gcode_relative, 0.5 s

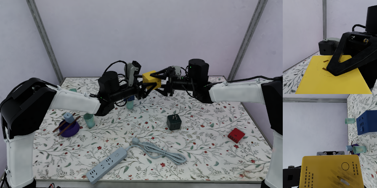R 401 -31 238, 28 96 -10, -4 -9 -99, 60. L 403 -20 235, 48 -88 5, -88 -48 6, 59. Camera -162 1 650, 76 3 -65, 2 -100 -2

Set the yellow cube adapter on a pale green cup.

T1 G91 G1 X0.0 Y0.0 Z0.0 A0.0 B0.0 C0.0 S83.4
T2 G91 G1 X0.5 Y0.3 Z-0.1 A-0.1 B-0.1 C0.1 S44.2
